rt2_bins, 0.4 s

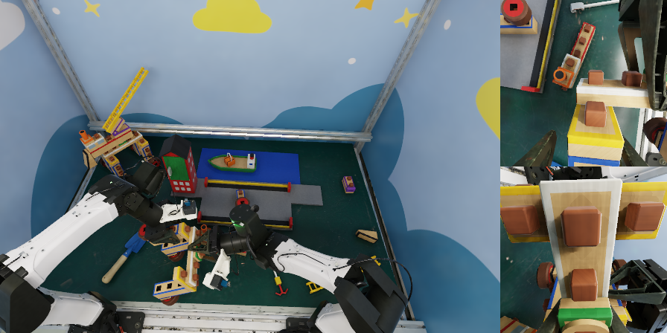R 164 60 173, -9 93 -35, 6 35 93, 31. L 217 119 175, 0 -47 -88, -99 -15 8, 57. Camera -115 -76 901, 62 -1 -78, 3 -100 3

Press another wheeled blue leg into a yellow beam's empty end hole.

0 128 128 128 128 128 128 255 129 131 157 116 114 128 95
